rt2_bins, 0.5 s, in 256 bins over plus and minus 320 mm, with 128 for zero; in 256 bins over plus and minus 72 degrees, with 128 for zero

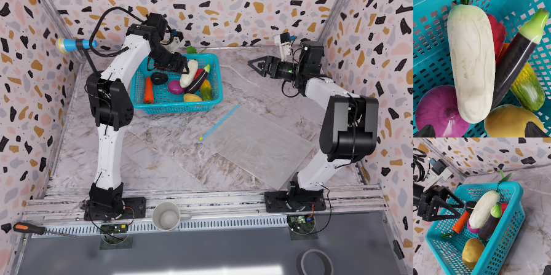R 434 -198 212, 54 80 -25, 52 -55 -65, 90. L 495 82 132, 21 -45 -86, -50 -81 30, 72. Camera -187 8 842, 47 -2 -88, -4 -100 0

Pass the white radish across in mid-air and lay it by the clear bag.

0 128 128 128 128 128 128 0 131 122 116 128 128 128 52
